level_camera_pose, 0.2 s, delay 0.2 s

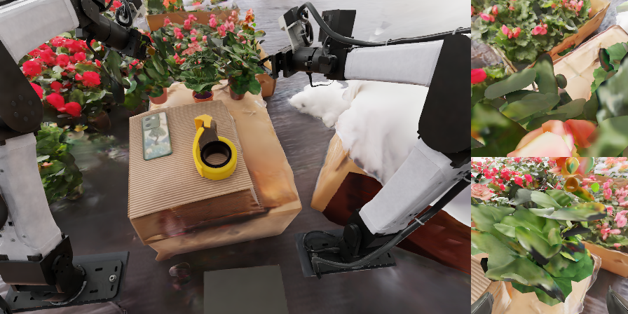R 124 334 591, -64 37 67, 73 0 69, 91. L -254 350 624, 33 69 64, 90 -2 -43, 64. Camera 790, 4 82 58, 100 -5 0
R531583398436537567573500569091 L436588406533569564590498457064

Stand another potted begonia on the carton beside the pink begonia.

R531583398436537567573500569092 L446586408524565572595499469060
